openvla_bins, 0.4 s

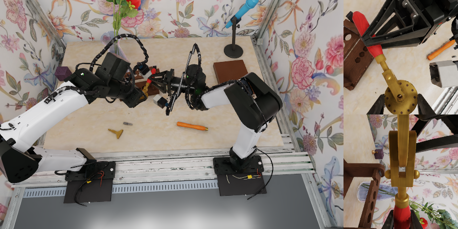R -81 -141 791, -96 -21 16, -4 -48 -88, 19. L -117 -74 739, 45 4 89, 68 63 -38, 43. Camera 829, -1 -47 -88

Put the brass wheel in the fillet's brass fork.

128 128 128 128 128 128 0 129 128 128 128 128 128 112
